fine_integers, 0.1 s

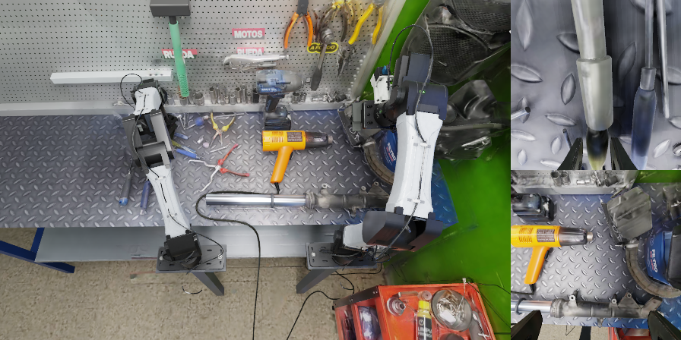R 282 -273 321, 48 0 -88, 1 -100 0, 92. L 438 349 21, -1 0 -100, 88 -47 -1, 26. Camera -196 45 949, 47 -2 -88, -2 -100 1
28172,-27317,32139,30410,165,7807,9213,43835,34898,2121,-26916,-16089,201,2554

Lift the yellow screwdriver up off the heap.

28173,-27306,32155,30411,165,7818,9220,43731,34999,1720,-26889,-16073,195,2462
